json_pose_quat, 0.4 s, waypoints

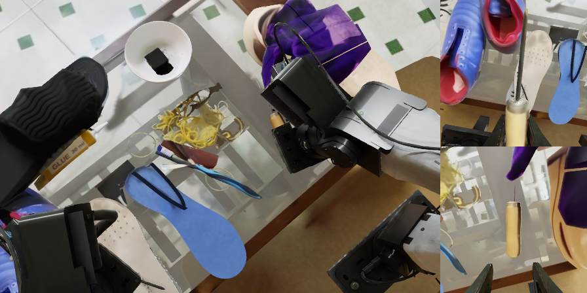R 224 -213 77, 24 -7 -97, -26 -97 0, 45. L 239 135 168, 24 5 -97, 20 -98 -1, 22. Camera 153 4 746, 21 -17 -96, -64 -77 0
{"right": {"position": [0.224, -0.213, 0.077], "rotation": [0.018, 0.984, -0.130, 0.124], "gripper": 0.045}, "left": {"position": [0.239, 0.135, 0.168], "rotation": [0.016, -0.988, -0.098, -0.122], "gripper": 0.022}}

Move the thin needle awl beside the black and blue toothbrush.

{"right": {"position": [0.225, -0.217, 0.013], "rotation": [0.032, 0.985, -0.132, 0.102], "gripper": 0.046}, "left": {"rotation": [0.016, -0.988, -0.098, -0.121], "gripper": 0.011}}
